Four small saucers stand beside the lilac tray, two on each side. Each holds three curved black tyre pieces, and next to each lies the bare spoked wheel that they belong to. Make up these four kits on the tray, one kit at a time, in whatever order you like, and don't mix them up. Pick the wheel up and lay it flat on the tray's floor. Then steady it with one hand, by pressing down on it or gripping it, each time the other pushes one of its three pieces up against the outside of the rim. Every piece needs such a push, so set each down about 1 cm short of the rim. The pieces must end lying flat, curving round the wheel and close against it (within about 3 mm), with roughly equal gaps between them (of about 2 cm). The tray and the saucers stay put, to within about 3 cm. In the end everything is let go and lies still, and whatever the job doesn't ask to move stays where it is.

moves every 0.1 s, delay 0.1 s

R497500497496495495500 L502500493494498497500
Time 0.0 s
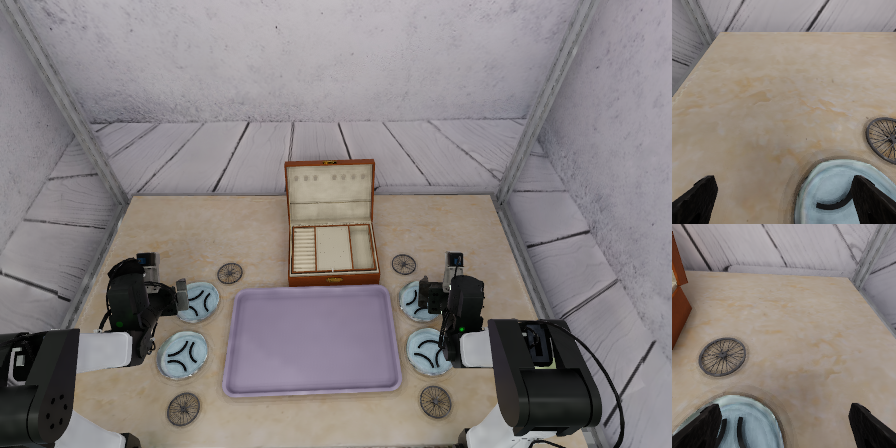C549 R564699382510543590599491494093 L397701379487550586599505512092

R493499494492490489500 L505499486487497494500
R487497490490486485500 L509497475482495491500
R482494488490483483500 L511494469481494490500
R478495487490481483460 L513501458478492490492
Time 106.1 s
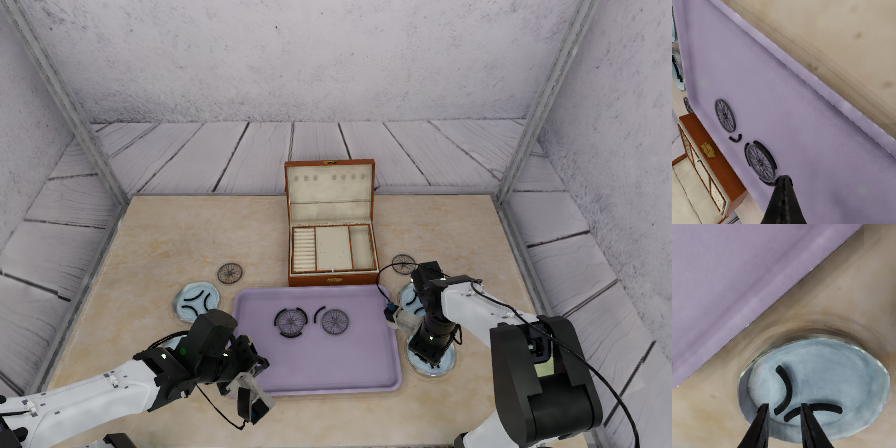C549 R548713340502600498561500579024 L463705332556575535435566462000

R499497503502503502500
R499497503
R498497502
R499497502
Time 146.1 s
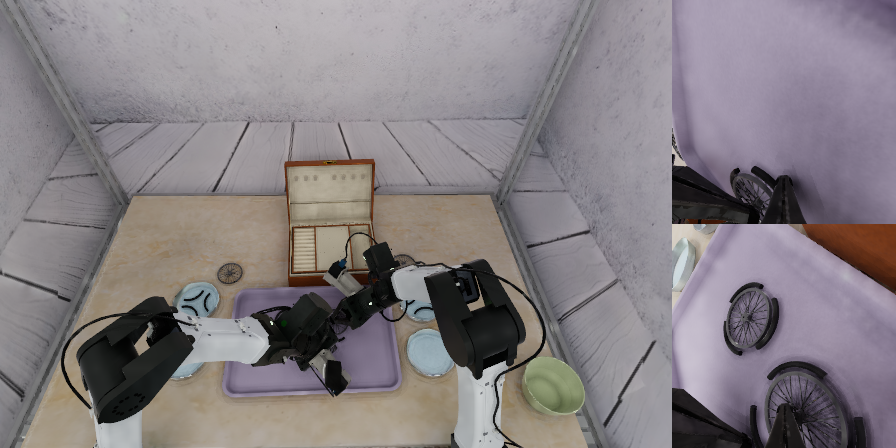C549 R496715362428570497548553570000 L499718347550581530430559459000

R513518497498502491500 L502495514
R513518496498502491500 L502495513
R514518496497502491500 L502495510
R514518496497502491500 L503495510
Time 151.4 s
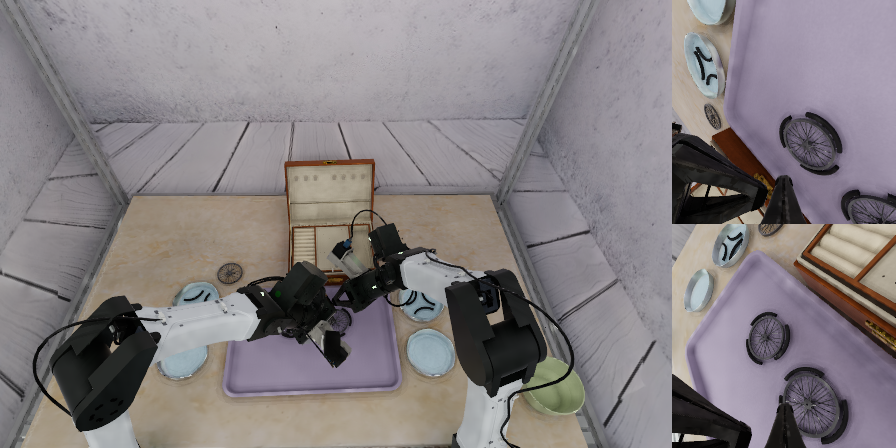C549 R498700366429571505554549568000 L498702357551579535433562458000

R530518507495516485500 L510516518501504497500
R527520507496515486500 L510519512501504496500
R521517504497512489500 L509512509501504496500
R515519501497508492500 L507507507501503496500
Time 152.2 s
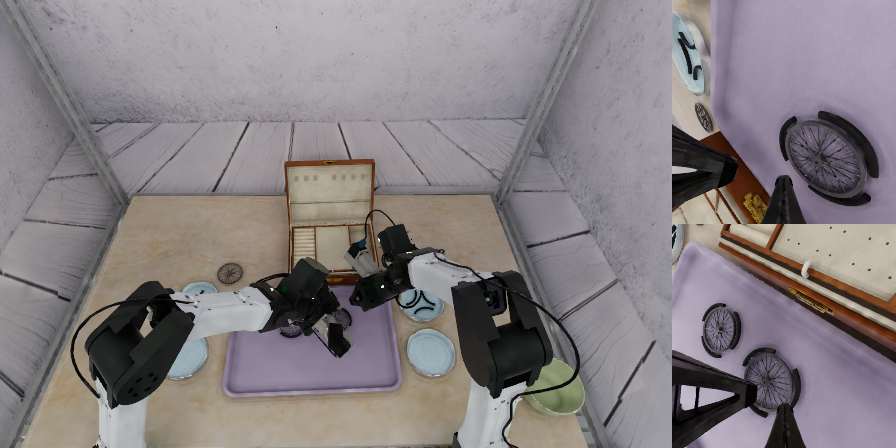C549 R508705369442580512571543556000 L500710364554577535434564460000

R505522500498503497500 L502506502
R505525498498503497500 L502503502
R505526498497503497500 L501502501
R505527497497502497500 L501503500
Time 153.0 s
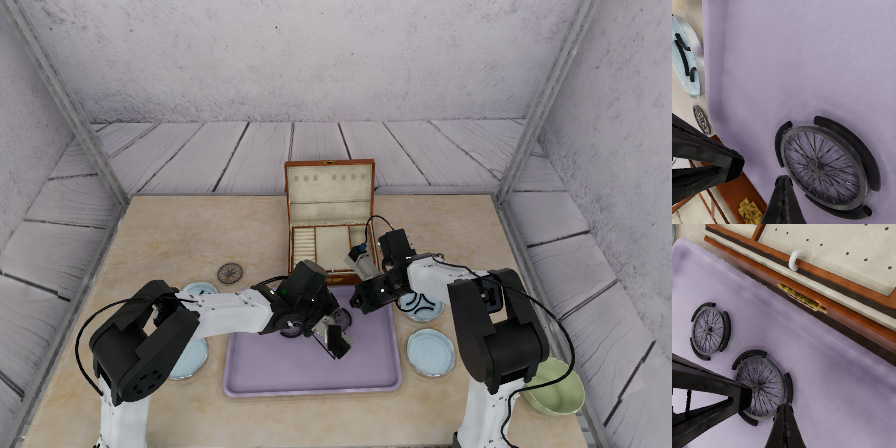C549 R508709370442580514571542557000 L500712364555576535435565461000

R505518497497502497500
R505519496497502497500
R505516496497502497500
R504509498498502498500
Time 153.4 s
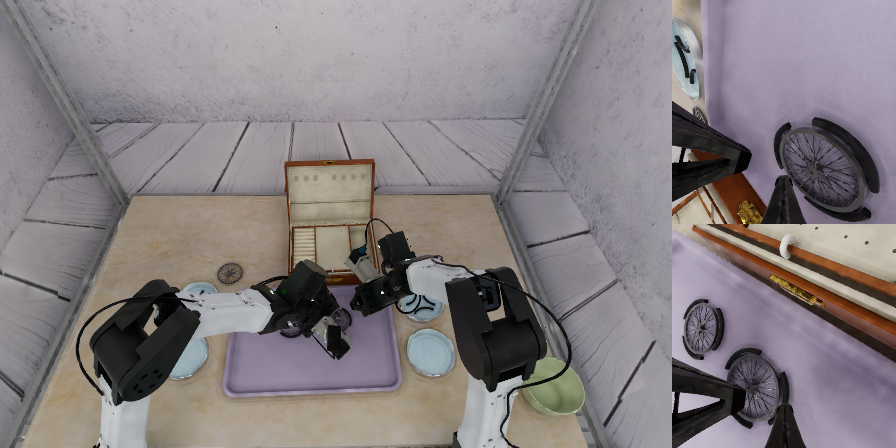C549 R508712369443581513572542556000 L500712364556576534435565462000

R502502501
hold
hold
hold
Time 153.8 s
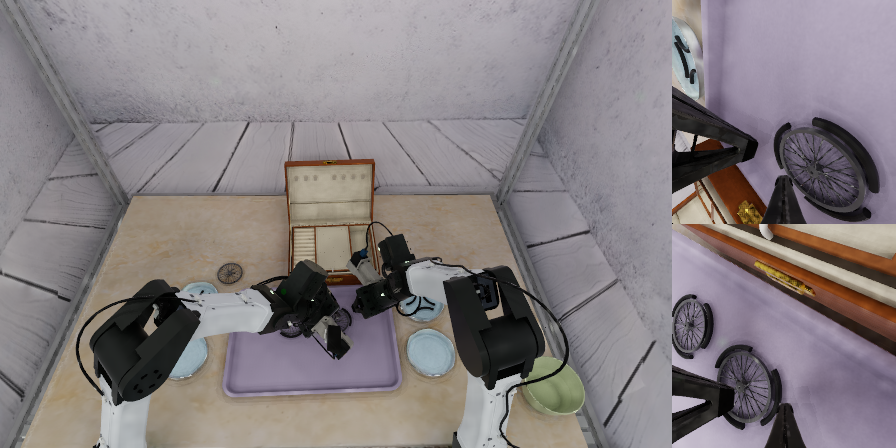C549 R509713369444582513573541554000 L500712364556576534435565462000

hold
R500504501 L499505500
R501508503 L499509499
R501511502 L499509499
R500511501 L498507499
R499507500 L499502500
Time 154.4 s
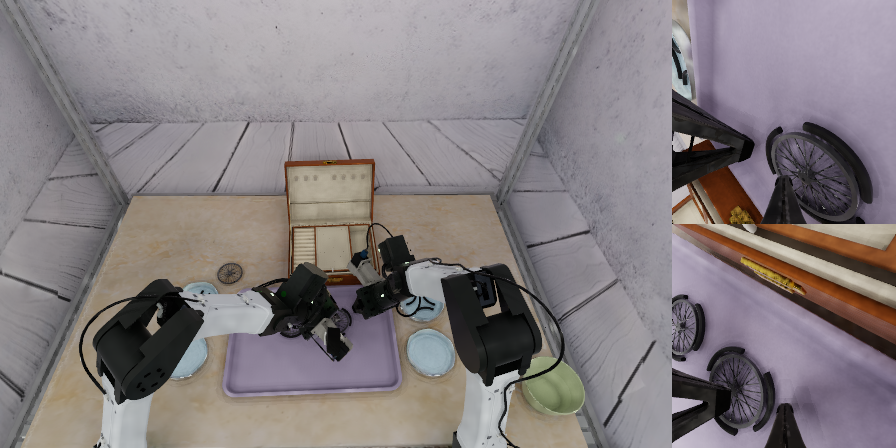C549 R510716370444582513574541554000 L500714364555576534434565461000

R499503501
hold
R499502500 L499500500
R499502499 L496504498
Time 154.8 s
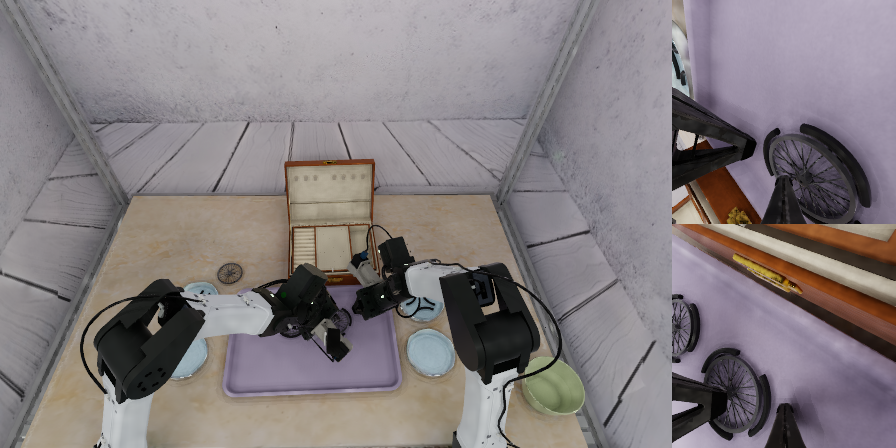C549 R510716370444582513574541554000 L500715364556576534435565461000

R499502499 L494508496499500501500
R499502499 L491511493497500503500
R500502498 L489514492495499505500
R497497499501500500500 L487518489494499507500
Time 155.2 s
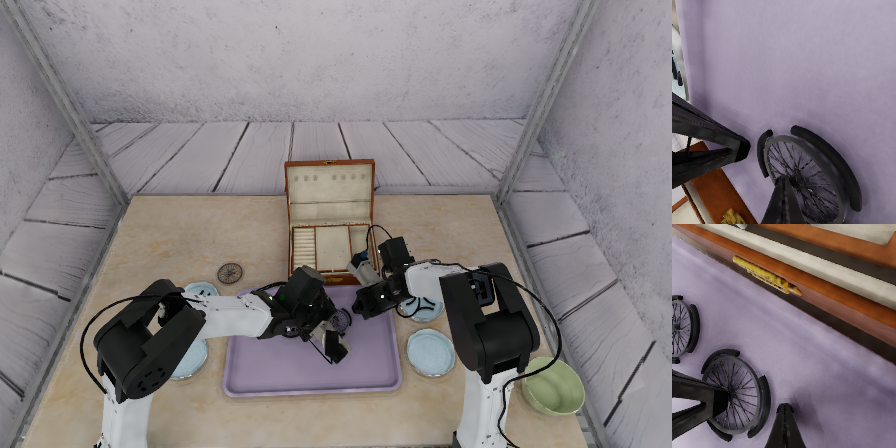C549 R509716370444582513573541554000 L500716363556576534435565462000

R494492499 L485521487493499508500
R492492498 L485521488493499508500
R492492497 L485521488493499508500
R490493496 L485521488493499508500
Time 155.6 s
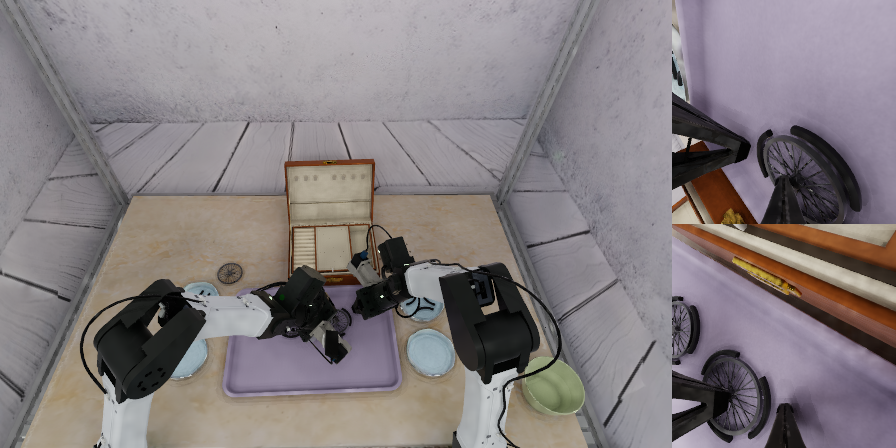C549 R509716370444582514574541553000 L499716363556576534435565462000

R490492496 L485521488493499508500
R491492496 L485521488493499508500
R492493496 L485520488493499508500
R493493497 L486519489494499507500
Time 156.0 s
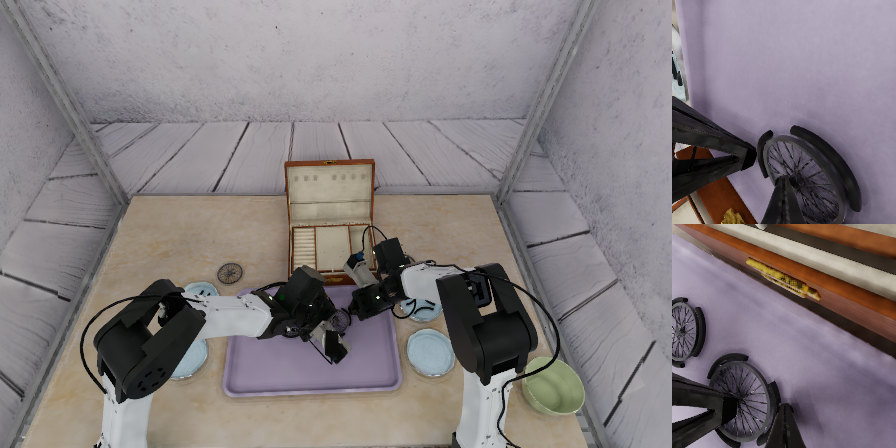C549 R507716370444582514574541553000 L499716363556576534435565462000

R493493496 L486519489494499507500
R497491500 L486519489494499507500
R500490503501498502500 L486519489494499507500
R503489504 L490513492496499505500
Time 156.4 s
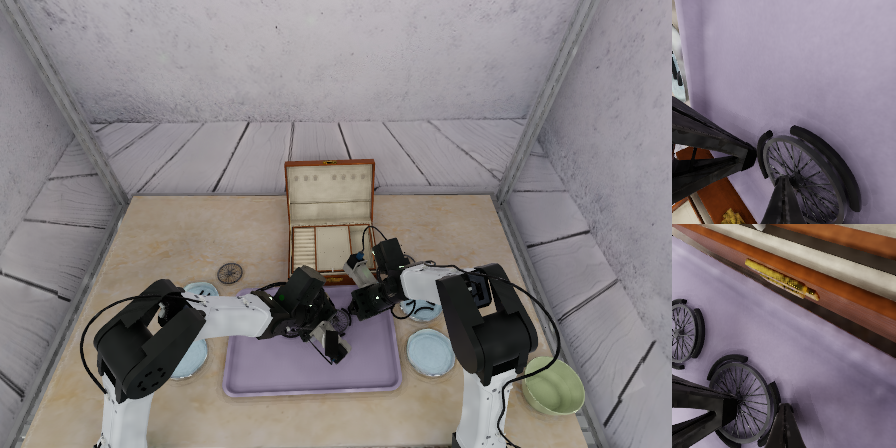C549 R507717370445582514574541553000 L499716363556576534435565462000

R505489505 L494506495498500503500
R505480506502498502500 L498501498499500501500
R504472507503498502500 L501495501501500499500
R501466505503498502500 L504490504503500497500
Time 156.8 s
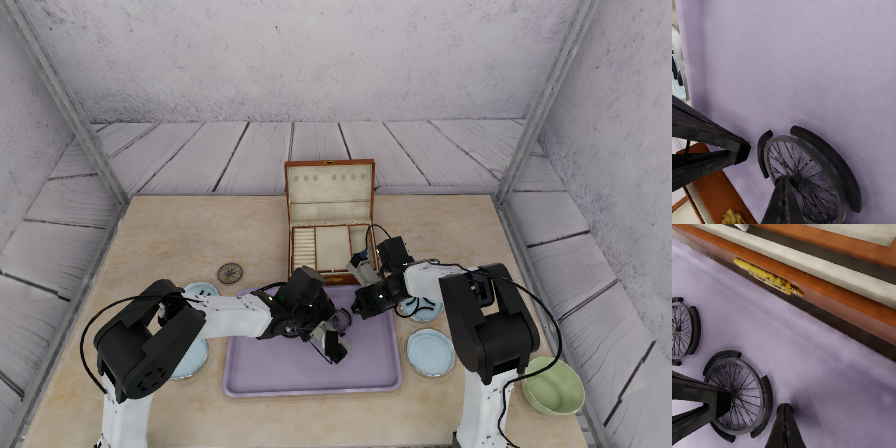C549 R509716370445582513575541552000 L500716363556575534435566462000

R499461504504498503500 L507485507504500495500
R499458503504498503500 L509480508505500494500
R499459502504498503500 L512475510506501493500
R502462501503498503500 L511469510506501493500
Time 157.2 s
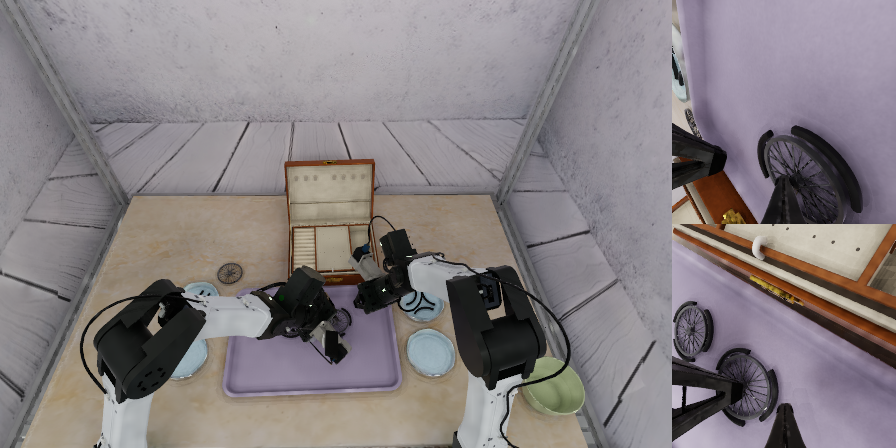C549 R510710371445582514575541553000 L500716363556575534435566462000

R505465499503498503500 L511463510506500493500
R507467498503498502500 L511457510506500493500
R508469497503498502500 L511451510506500493500
R516472499503497502500 L501451511506500494500
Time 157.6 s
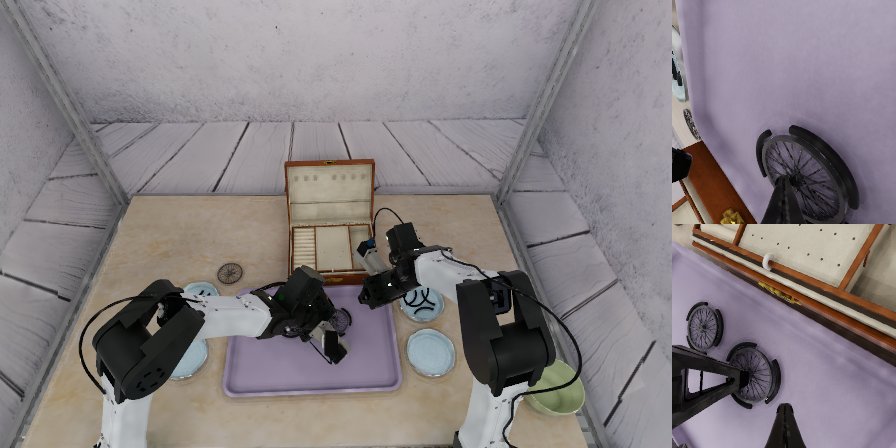C549 R513705371445583514575541552000 L499716363556576533434565461000

R522475500503497502500 L493451513506500494500
R524477501502498502500 L488454514506501494500
R520478499502497502500 L489460510506502494500
R509478498503496503500 L496467505505503494500
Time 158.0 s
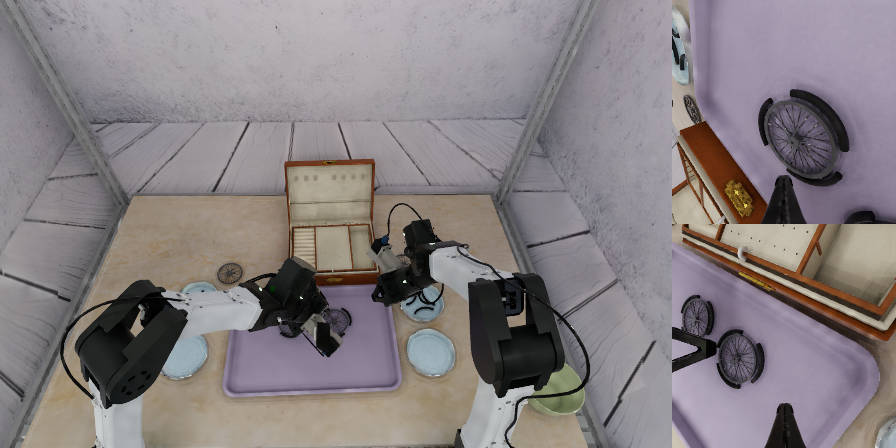C549 R521704371446583513576541551000 L493711365553577534434563459000

R506479499503496503500 L500470503505503494500
R505480499504496503500 L502469505505503494500
R506481501504497502500 L502467506506502494500
R506481501504497502500 L502466508506502494500
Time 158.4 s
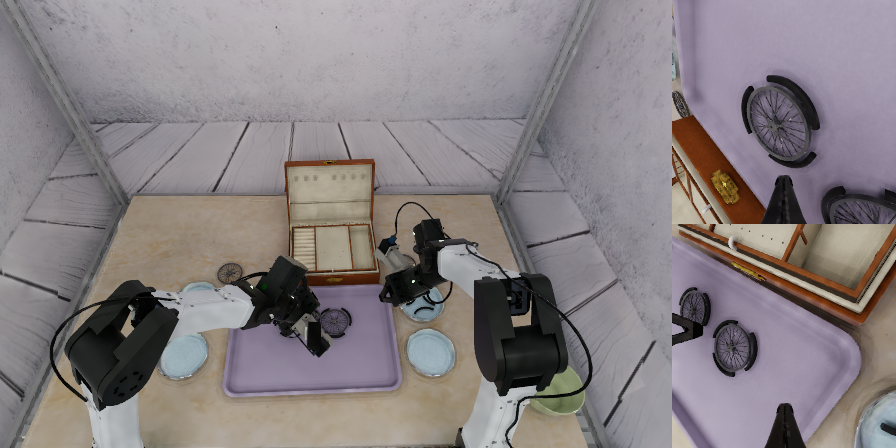C549 R525703370446583512575542551000 L489712364552580531433560457000

R505481501503498502500 L502467507506502494500
R505481502503498502500 L502468507506502494500
R505482502503498503500 L502469507506502494500
R502483501503498503500 L505468507506502493500
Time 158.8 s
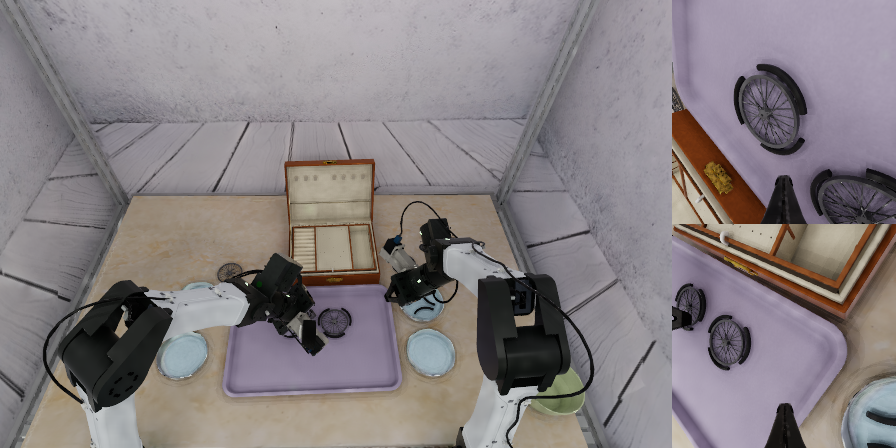C549 R528703370446584512575541551000 L486711363550581530432559456000

R499484501503498503500 L508468508507503493500
R497484501503498503500 L511468508507503492500
R496484501503498503500 L512468508508502492500
R496484501503498502500 L512468509508502492500
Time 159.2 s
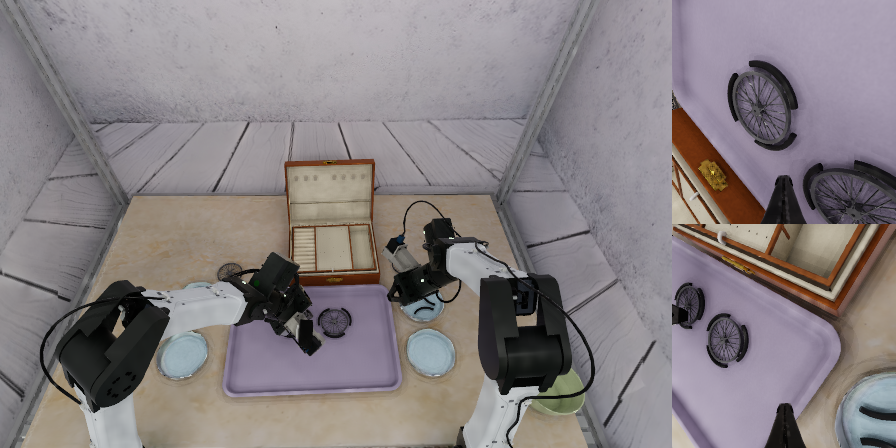C549 R529703370446583512575541552000 L484711363550582529431558456000

R496484501503498502500 L512468509508502492500
R497485501503498502500 L511470509507502493500
R497488501502499502500 L510478508506501494500
R498492500 L507487507504501496500
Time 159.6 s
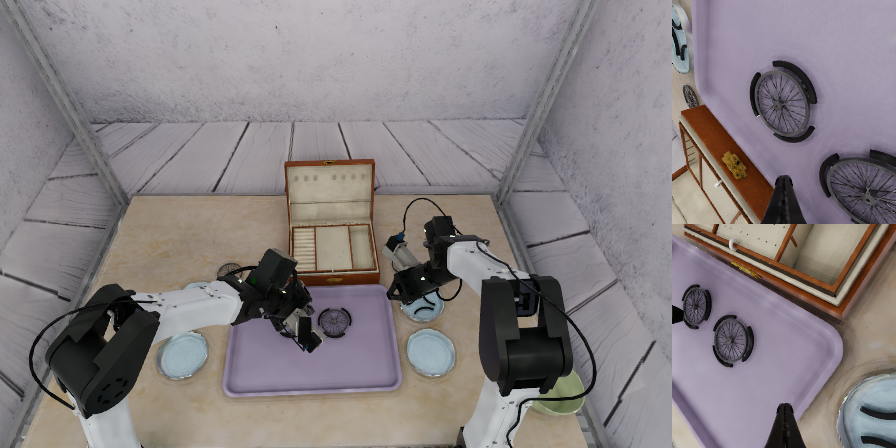C549 R529700371445582512574542553000 L486706364554578532433562459000

R499497500 L505493505503500498500
L503496504
L502497503
L501499502
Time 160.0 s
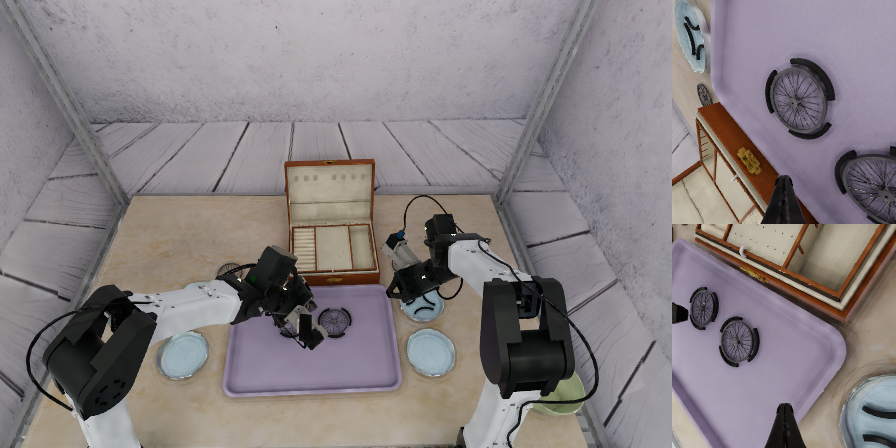C549 R528699371444582512573542554000 L487703365556576533435565461000

hold
L499502499
L499502499
L499502499
L499502499
L499502499
L499502499
L499502500
L499502500
L499502500
L499502500
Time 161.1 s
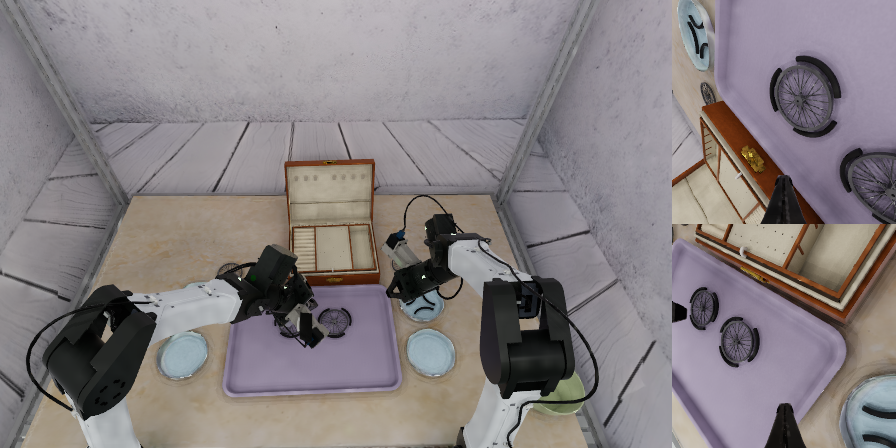C549 R528699371444582512573542554000 L487703366556575534435566462000

L499502500
L499502499
R489500501 L507501498
R478499501 L514501497
R466503501 L523502497
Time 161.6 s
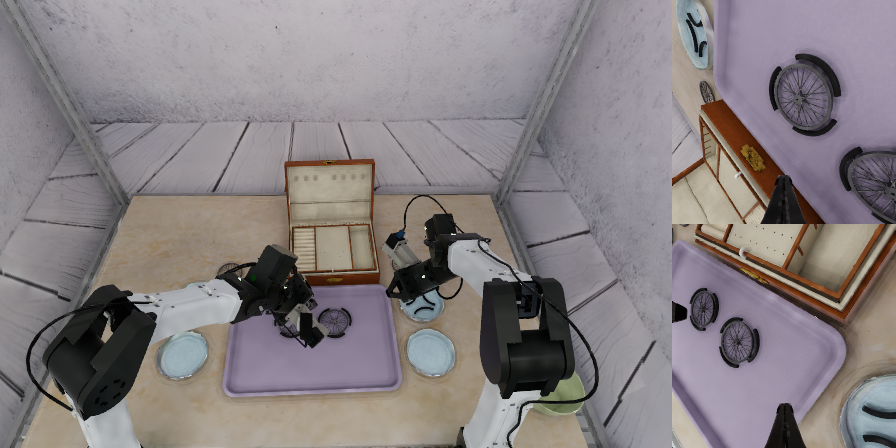C549 R527699371444582512573543553000 L488703366556575535435566462000

R458507501 L529505497
R460510502 L529511497497499501500
R475511503501503498500 L518512499497498501500
R488522503500504498500 L510516500497498501500
